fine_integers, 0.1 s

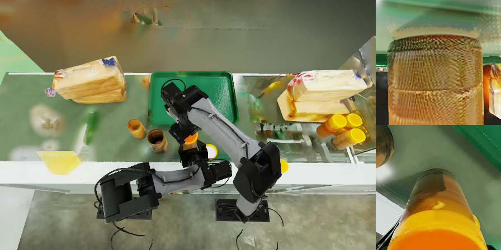R 266 -9 139, 0 -2 -100, 67 -74 1, 74. L 247 -15 76, 85 25 -46, -28 96 0, 60. Camera 19 -2 813, 39 -1 -92, 2 -100 2
26583,-861,13877,29151,11191,-193,7436,24719,-1502,7623,-2960,20365,1782,6010

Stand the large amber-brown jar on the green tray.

26583,-861,13877,29152,11189,-193,8698,24719,-1502,7622,-2960,20365,1783,2035
